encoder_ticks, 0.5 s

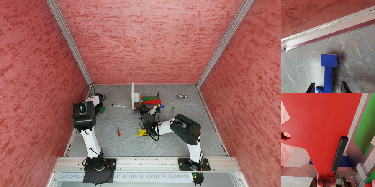R joints 55 117 53 57 46 84, 383 26 144, 99 14 -8, -5 -19 -98, 33. L joints 10 118 77 -56 -39 -64, 323 467 43, -19 61 -77, 91 -20 -38, 34. Camera -126 56 892, 64 -1 -77, 0 -100 1
2673,3379,2656,2695,2576,3009,33,2157,3385,2927,1410,1607,1322,34

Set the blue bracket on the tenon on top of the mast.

2786,3266,2551,2599,2641,2961,32,2168,3403,2903,1459,1603,1333,34
